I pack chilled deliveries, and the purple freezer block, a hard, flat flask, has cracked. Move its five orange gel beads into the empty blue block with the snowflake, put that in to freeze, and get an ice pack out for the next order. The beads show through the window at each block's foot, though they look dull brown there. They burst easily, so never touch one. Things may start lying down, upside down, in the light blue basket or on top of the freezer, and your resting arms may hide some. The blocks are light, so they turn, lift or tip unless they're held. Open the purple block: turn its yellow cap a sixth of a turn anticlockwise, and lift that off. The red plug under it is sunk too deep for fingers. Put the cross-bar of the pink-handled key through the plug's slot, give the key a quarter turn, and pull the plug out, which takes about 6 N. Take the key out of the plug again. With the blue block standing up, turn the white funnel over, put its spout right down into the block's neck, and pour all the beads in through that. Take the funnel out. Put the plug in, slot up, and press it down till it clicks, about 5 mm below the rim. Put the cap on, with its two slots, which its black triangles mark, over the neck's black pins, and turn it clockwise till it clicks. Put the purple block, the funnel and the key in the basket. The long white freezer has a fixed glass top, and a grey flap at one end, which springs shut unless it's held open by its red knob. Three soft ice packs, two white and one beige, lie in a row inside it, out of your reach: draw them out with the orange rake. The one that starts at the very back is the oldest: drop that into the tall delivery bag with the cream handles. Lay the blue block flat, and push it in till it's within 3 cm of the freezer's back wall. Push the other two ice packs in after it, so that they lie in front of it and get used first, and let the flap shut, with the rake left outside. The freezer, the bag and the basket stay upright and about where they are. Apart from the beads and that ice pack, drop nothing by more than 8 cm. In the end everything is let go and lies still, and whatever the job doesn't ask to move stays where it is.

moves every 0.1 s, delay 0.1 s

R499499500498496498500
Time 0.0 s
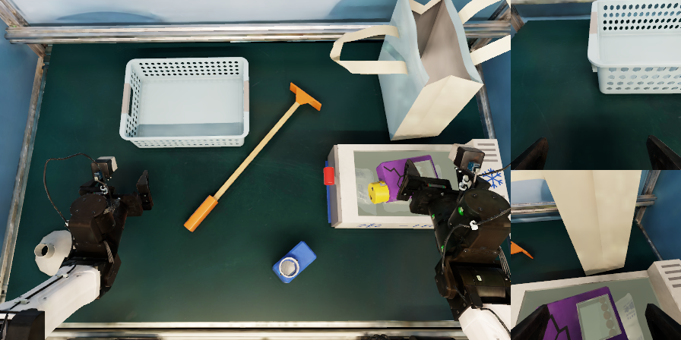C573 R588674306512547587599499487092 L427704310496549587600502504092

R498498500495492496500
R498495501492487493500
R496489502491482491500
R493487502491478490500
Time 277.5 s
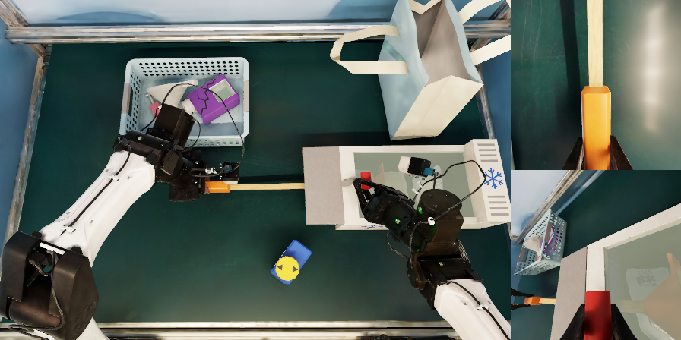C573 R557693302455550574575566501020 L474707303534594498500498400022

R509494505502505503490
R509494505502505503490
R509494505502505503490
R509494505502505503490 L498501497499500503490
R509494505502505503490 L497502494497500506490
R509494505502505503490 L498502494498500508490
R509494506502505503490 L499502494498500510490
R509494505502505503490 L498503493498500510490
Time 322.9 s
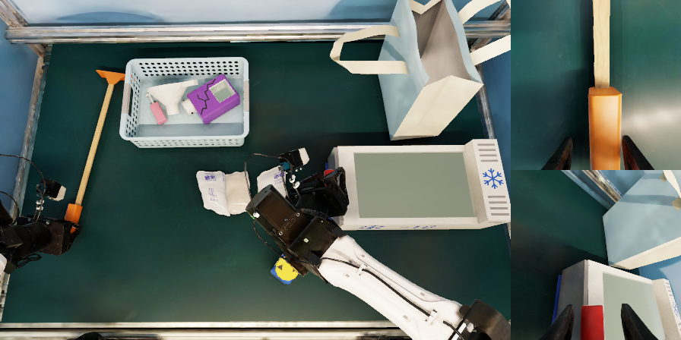C573 R540684305544545577572431499044 L393716282510594533599496483046

R503506497 L495500501
R503505497 L497500500
R501501492499502500500 L497488498
R499498488500502501500 L496477497501500501500
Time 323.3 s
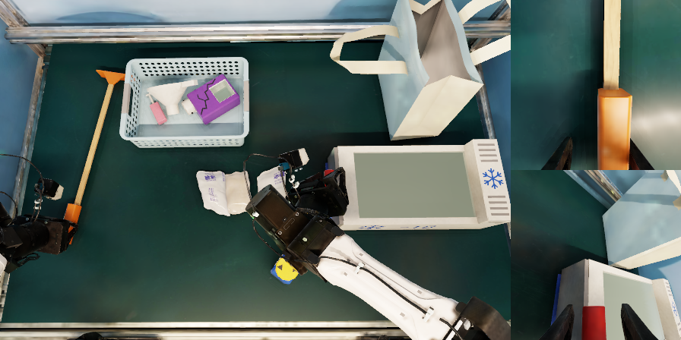C573 R541685305545545577572430499044 L392716282507594534599499484046

R494493482 L499469491500500500500
R488487478 L501462489500500499500
R483484476499500503500 L501462492
R484484476497501503500 L501467495500501499500
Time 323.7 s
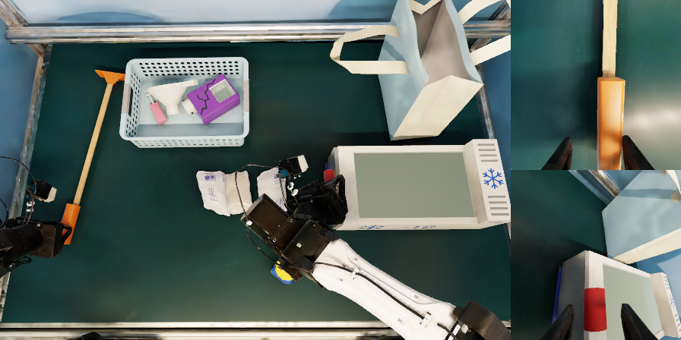C573 R539684300546545576572430498044 L390710280506594533599500485046

R487483484493503507537 L503477497
R489483491489505510537 L505484497
R488485497484505514520 L505488498
R486489498481504517500 L503488500
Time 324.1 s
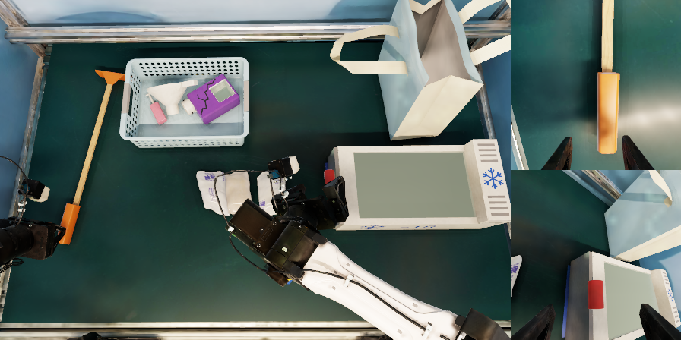C573 R533677298544551574577436498081 L390706279506594532599499485046

R485498498478504518500 L502488501
R483504497476503518500 L502488502
R478513497475502519500 L501489502
R476518496475501519500 L501492502
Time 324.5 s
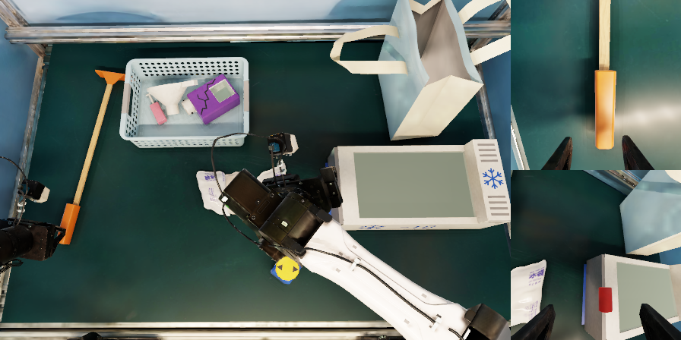C573 R528673302536568564587451503081 L390705278506595532599499484046

R474526497476501521500 L502497501
R472532498477502522500 L502500501
R472539497478502522500
R472542497479502522500
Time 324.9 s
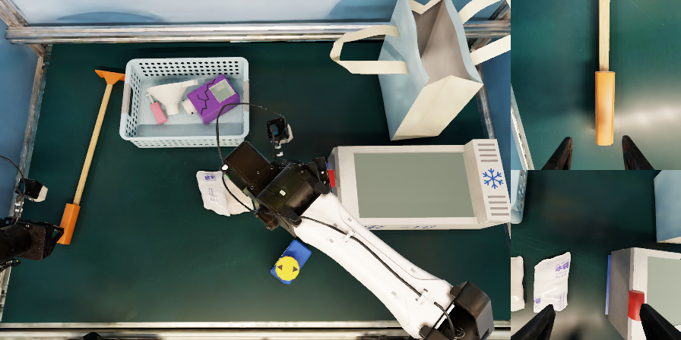C573 R523681304525584548594468508081 L391703278506594533599499484046

R474536497483502520500
R473533500487501520500
R474530502490501518500
R475529502492501516500
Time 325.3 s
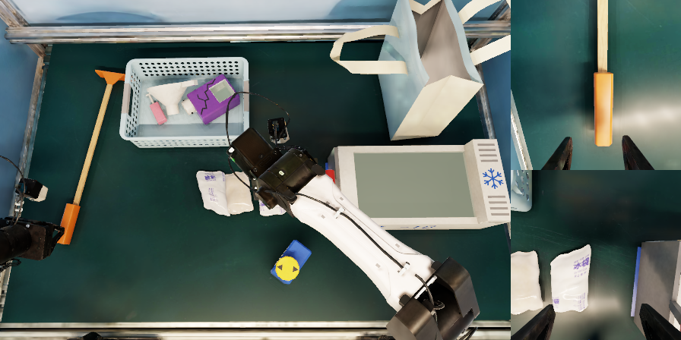C573 R518692305513593534598483508081 L391703279507594533599498484046

R478528502492500514500
R481522500493500512500
R485518499494500509500
R489514497495500507500
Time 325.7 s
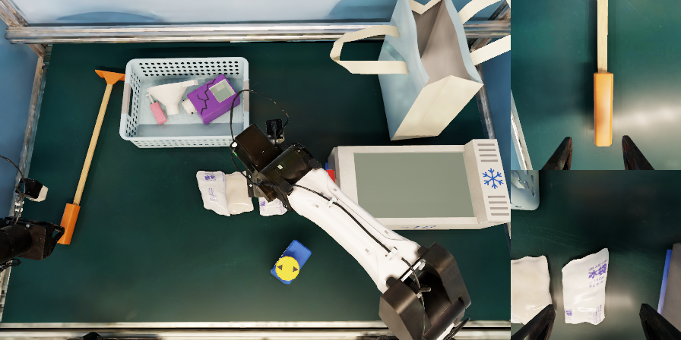C573 R515700307505596529600493507081 L391703279507594533599498484046

R491514495495499505500
R494514494495499504500
R495514495495500504500
R495514495495500503500
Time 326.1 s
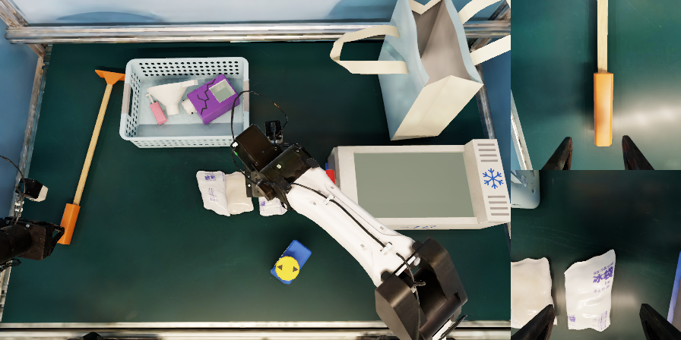C573 R514703307503596527600495507081 L391703279507594533599498484046

R495513495495500503500
R495510495496499503500
R495507495496499504500
R495504495496499504500
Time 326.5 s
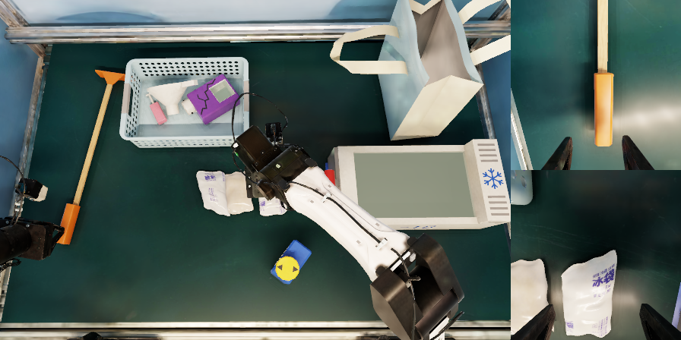C573 R514706307503597526600495507081 L391703279507594533599499484046

R494503495496499503500
R494503495497499503500
R494503495497499503500
R495502496497499503500
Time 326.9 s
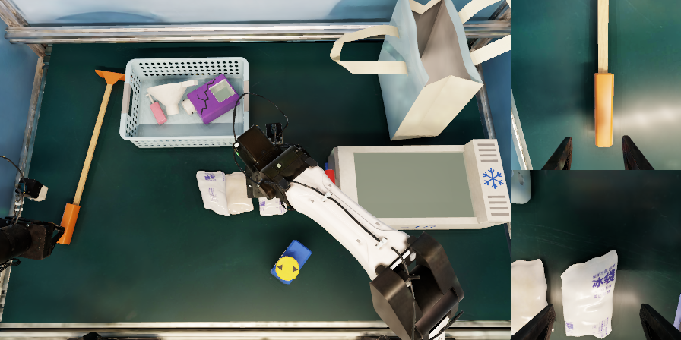C573 R514706307502597525600496507081 L391703279507594533599498484046

R496502497
R498501498
hold
hold
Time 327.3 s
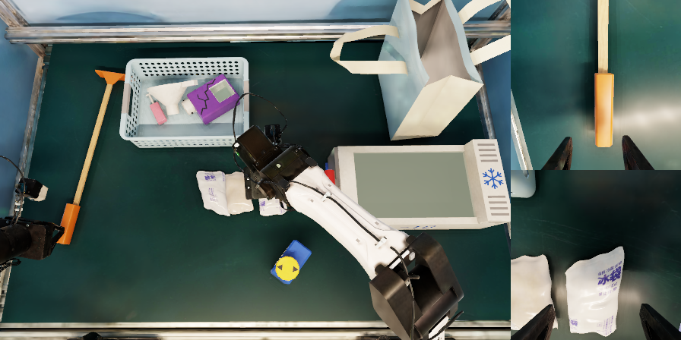C573 R512707306499597523600499507081 L391703279507594533599498484046

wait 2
R500502502
R499504504501501500500
R498506505
R498505506502502500500
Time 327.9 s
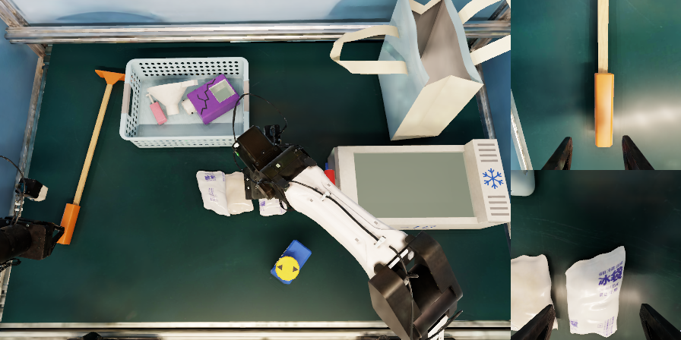C573 R512707306499597522600499507081 L391703279507594533599498484046

R498505506
R499505506
R499507506
R500509506
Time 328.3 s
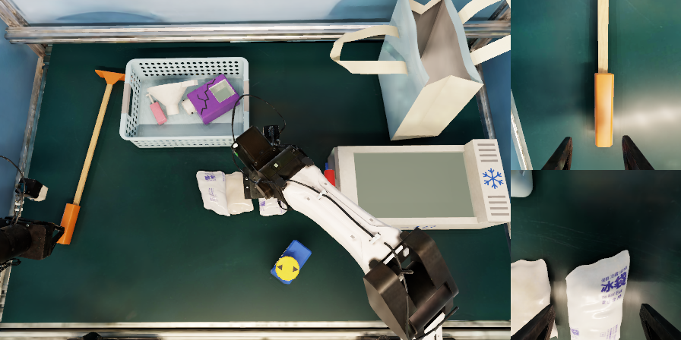C573 R512709307499597523600499507081 L391703279507594533599498484046

R501511505
R502510504
R503510503
R502509503501500499500
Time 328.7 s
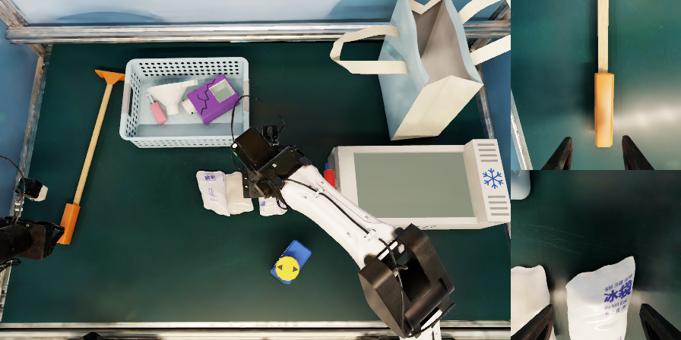C573 R511712308499597523600500507081 L391703279507594533599498484046

R502510504
R502511504
R503511503
R503511503
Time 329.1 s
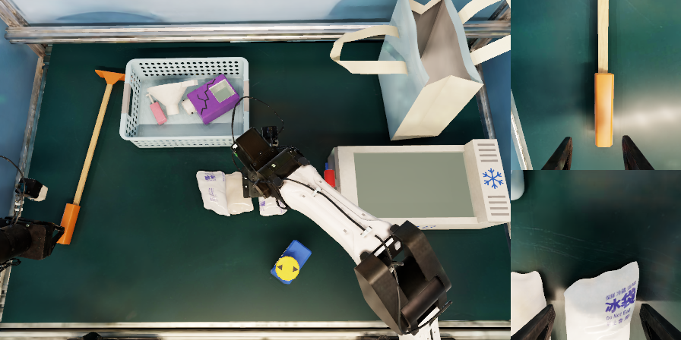C573 R511714308499597523600500506081 L391703279507594533599498484046

R502510503
R502511503
R502509502
R503509502
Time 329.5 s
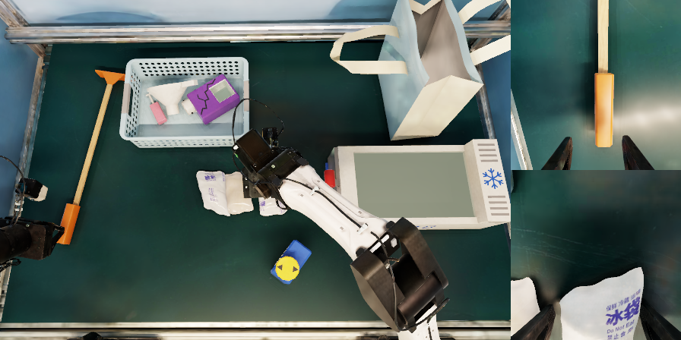C573 R511717309499597523600500506081 L391703279507594533599498484046

R503510501
R503512501
R500500500500500500500
hold
R500499500
hold
R500499500500500500460
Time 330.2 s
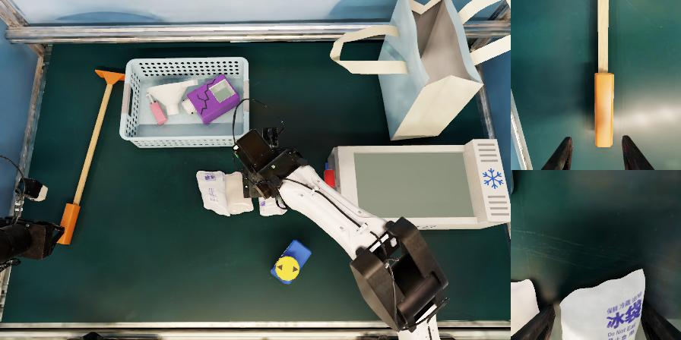C573 R511717309498597524600500506081 L391703279507594533599498484046

R500499500500500500460
R500500500500500500460
R501500500500500499460
R501500500500500499460
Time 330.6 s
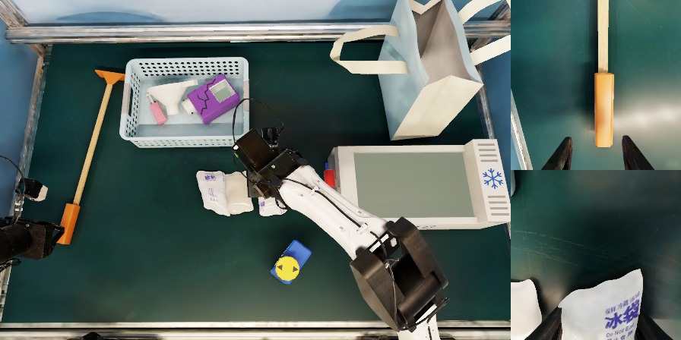C573 R511717309498597524600501506061 L391703279507594533599498484046

R501500500500500499460
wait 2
R502488498
R503475497
R504464495
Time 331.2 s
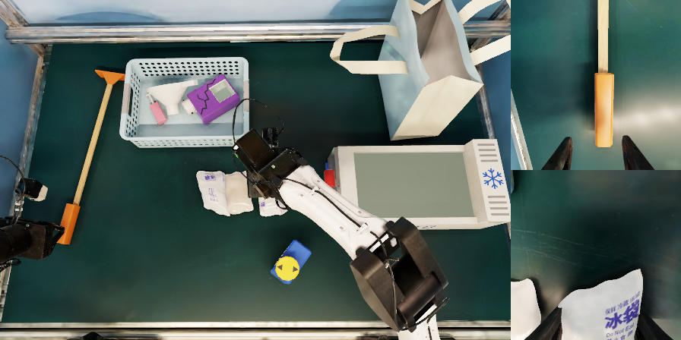C573 R511717308499597523600500506061 L391703279507594533599498484046

R505453495503500502490
R507453492504500503490
R509453489504500503490
R507464491504500503490
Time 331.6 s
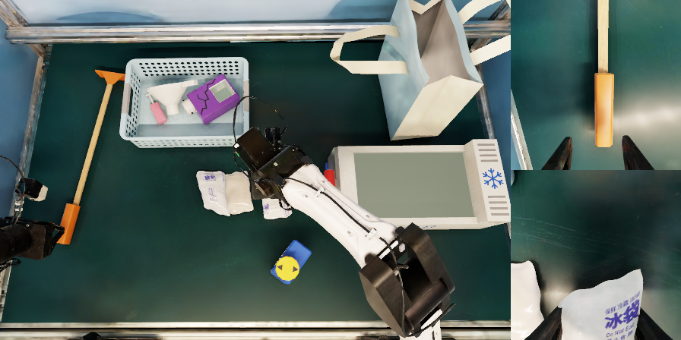C573 R513710306500598521600498506061 L391703279507594533599498484046

R505478493503500502490
R503487496
R502488498
R501486500503500502490
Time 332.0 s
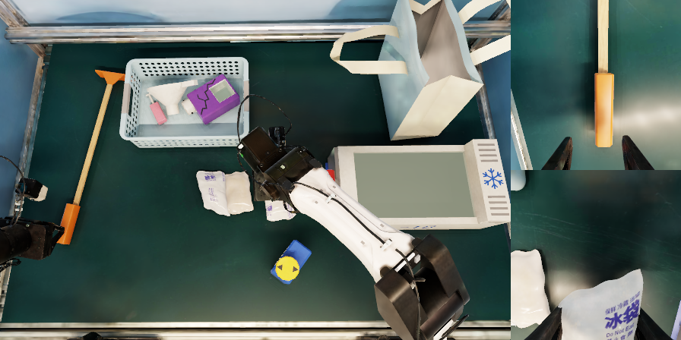C573 R515706304500598521600499506061 L391703279507594533599498484046

R501486500503500502490
R500487500503500502490
R499488501503500502490
R499493501
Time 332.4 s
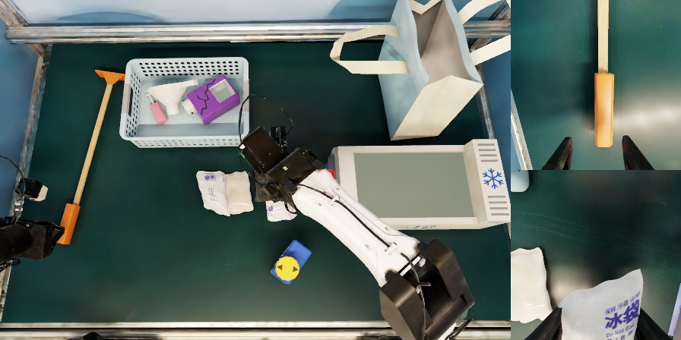C573 R515704304499597523600500506061 L391703279507594533599498484046

hold
R500502501
R500502501
R500502501
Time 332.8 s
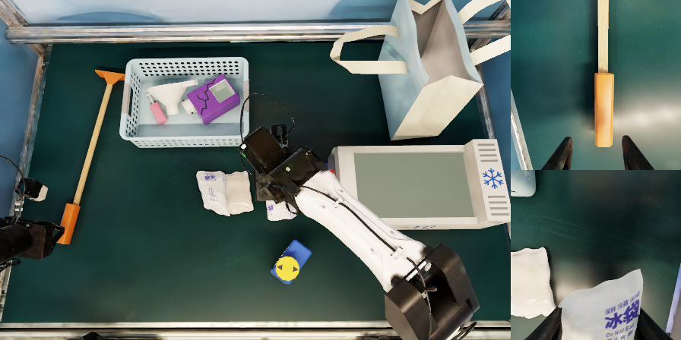C573 R515703304498597524600500506061 L391703279507594533599498484046

R499502501
R499502501
R499501501
R499501502
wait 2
R498486505504501499490 L507499499498498500540
R497472508509502499490 L514499498495496499540
R496470509509502499490 L514499497495496499528
R497460509511502500490 L520497495493495498507
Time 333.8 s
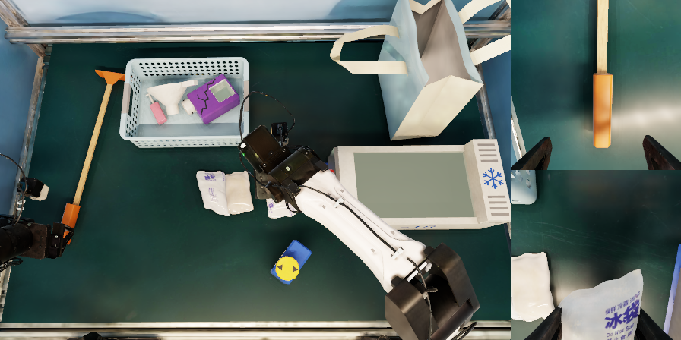C573 R515701306500596527600499505061 L392704279507595532599498485087

R499452509513503501490 L523495494492493497500
R502447510514504501490 L526494494491492497500
R503443514516505501490 L527492494491491498500
R503444517518506501490 L527492492491490498500
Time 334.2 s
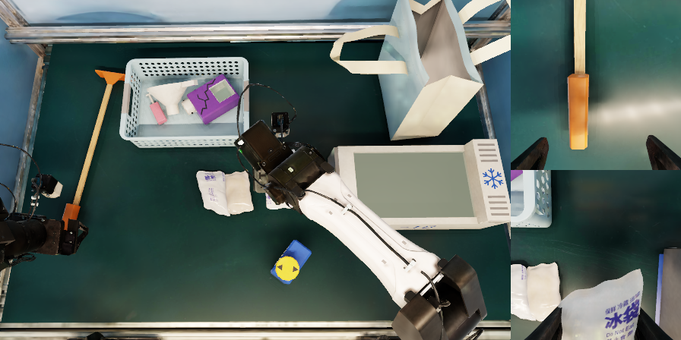C573 R515690309500593538600498503061 L399704279509597525599494489092

R505447518518506501490 L526492491490490498500
R508449519518506500490 L526494491490490498500
R510446521519505500490 L525495491489490497500
R512444524521505500490 L526498489488490497500
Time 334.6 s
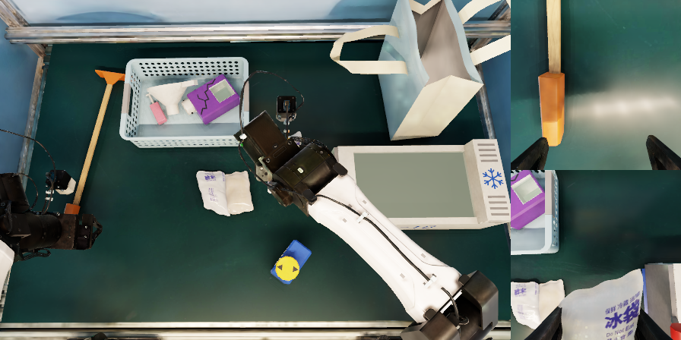C573 R516678314503586551600498498061 L407702279510598518599491495092

R510454519517504501490 L518499489490492498500
R513453520518504500490 L519500489489492498500
R518451523519504499490 L520500489489492498500
R523446526521505497490 L525498491488492497500
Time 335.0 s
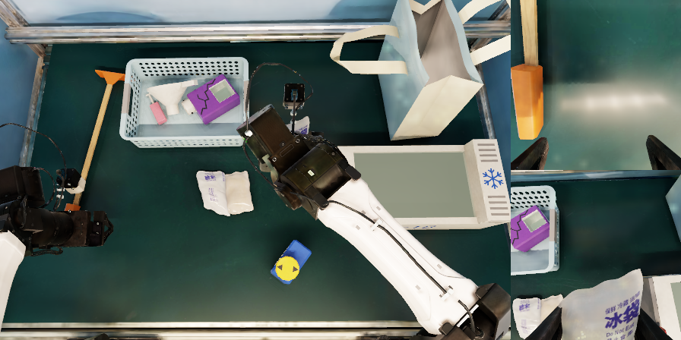C573 R519669318506578562600497494061 L414701278511599511599488502092

R518452521518504498490 L519499491490493498500
R521451521518504497490 L521498490490492497500
R523451521519504496490 L525498489489491496500
R529448524520505494490 L532497489488491494500
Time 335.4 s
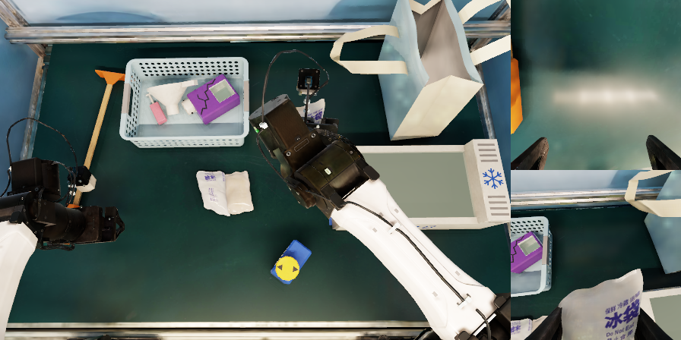C573 R525660324512570571599494490061 L420701278513599505599486508092

R523455519517504496490 L525498490490493495500
R523456520516505495490 L524498489489492495500
R523457521516505494490 L525497488488492496500
R526453525517505492490 L531496489487492496500
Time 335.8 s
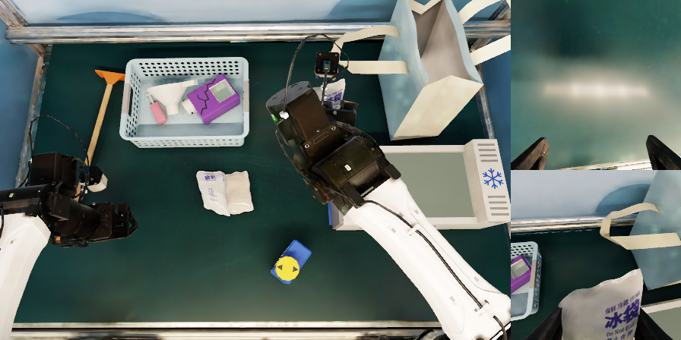C573 R533652329519560578598489485061 L427700278517599499598484514092

R521456521516504494490 L524497489489493496500
R521453523516505494490 L523497487488492496500
R520451524516505494490 L525497486487491496500
R524446528517506493490 L529496487486491496500
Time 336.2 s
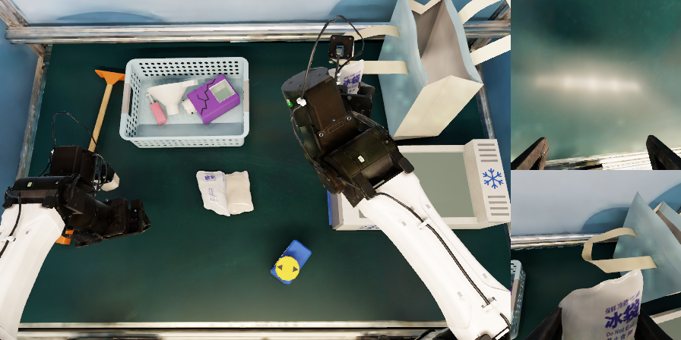C573 R540645334526551582596483480061 L435699278520598493596482521092

R520456526515506494490 L526497487488493497500
R521463526513506493490 L526496486487492497500
R520468527511506492490 L527496485486491497500
R523467530512507491490 L532495486484491496500
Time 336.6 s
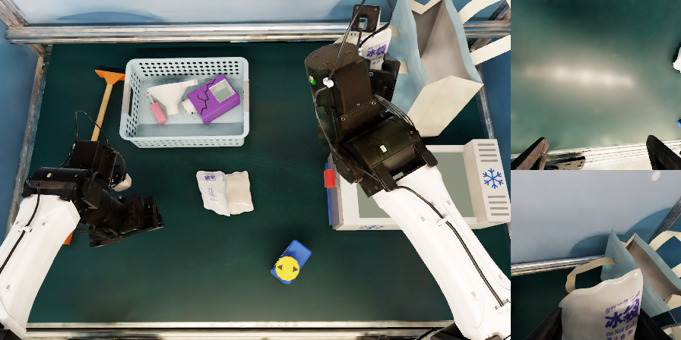C573 R547632340533538586594480472061 L443698277524596487594481527092

R520469526511506493490 L526496486486492497500
R523467524511507494490 L527496485485491497500
R525466523511507494490 L529495484484490497500
R530464525512508494490 L533494484483490497500
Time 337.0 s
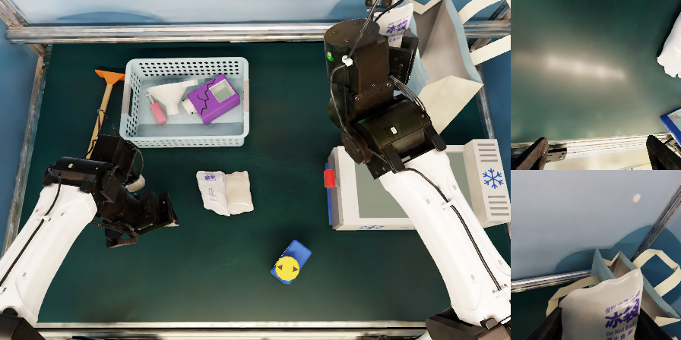C573 R554625347541530586590475465061 L451697277528594480592480535092

R526471521511507495490 L528495485485491497500
R529477520509507495490 L529494484483490497500
R532482520508507496490 L533493483482490497500
R535483522508508496490 L538493483481489496500
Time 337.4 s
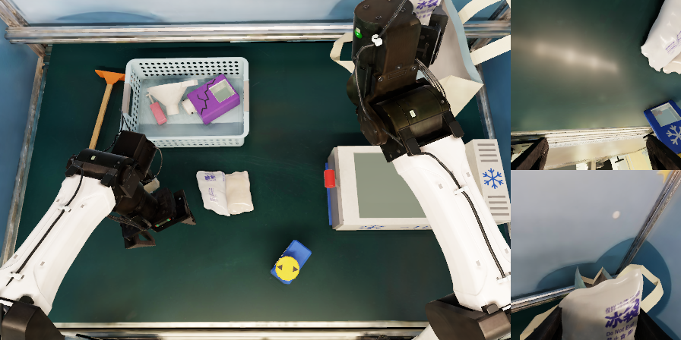C573 R564619352549522584586473457061 L460696276533591473588480543092

R540491523508509497490 L540493482480489496500
R539499523507509497490 L538492482479488496500
R537506522507509498490 L538492484479488497500
R526507519506507498490 L529493484482490498500
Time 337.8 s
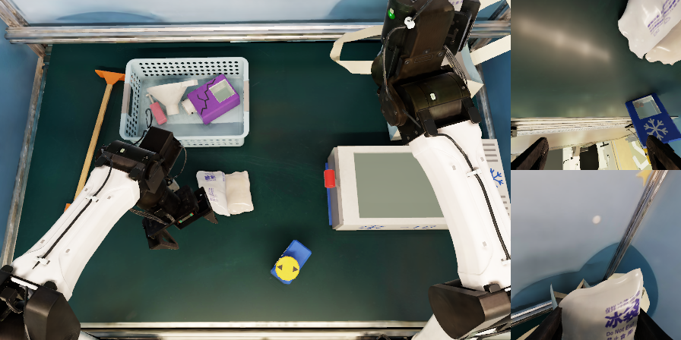C573 R577618357558517580580472447061 L473695275540585465584482552092

R522512518506506499490 L532493485482490497500
R520515518506506499490 L537493487482489496500
R520515517507506499490 L541493489482489496500
R515520515505504499490 L545493489481488495500
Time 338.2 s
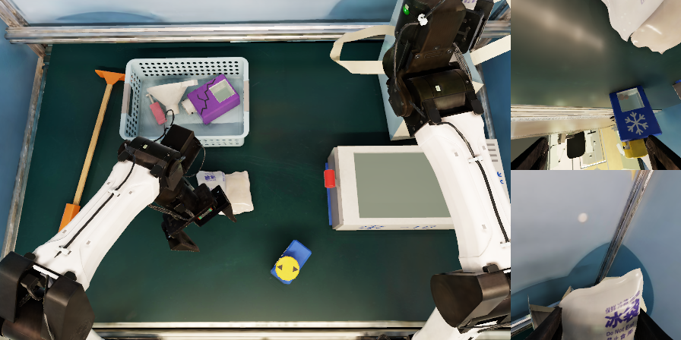C573 R585622361564514576576472441061 L483694274547579460578484560092

R510524511504503499490 L546492489480488495500
R503522508503501500490 L540493490482489495500
R500517507503500500490 L539490490482489495500
R499510506504500500490 L536488490483489495500
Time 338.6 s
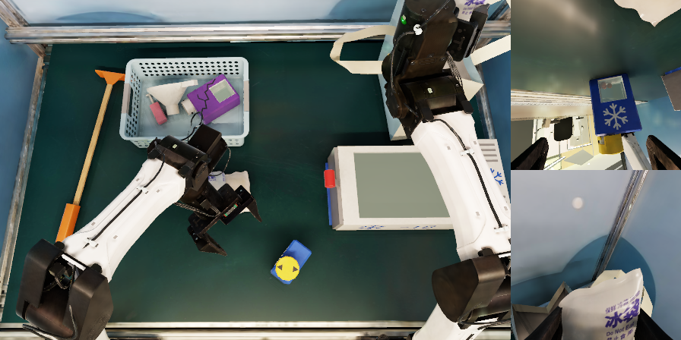C573 R589631362567514573573470439061 L496692273554570454572489568092

R499506505504500500490 L534487491484490495500
R499504505504500500490 L525490492487493496500
R499500504504500500490 L521496491488494498500
R499498504504500500490 L518501490489495500500
